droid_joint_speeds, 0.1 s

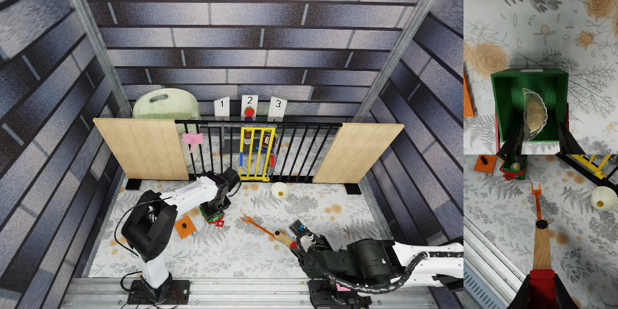R joints 91 45 51 -69 32 41, 87 -133 189, 50 39 -77, 66 -75 5, 23. L joints -37 100 69 -55 -9 -70, 274 129 53, 14 9 -99, 55 -84 0, 37. Camera -128 70 886, 64 -1 -77, 0 -100 1

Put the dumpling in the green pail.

[0.00, 0.00, 0.00, 0.00, 0.00, 0.00, 1.00, 0.01, 0.05, -0.06, 0.11, 0.00, 0.01, 0.62]
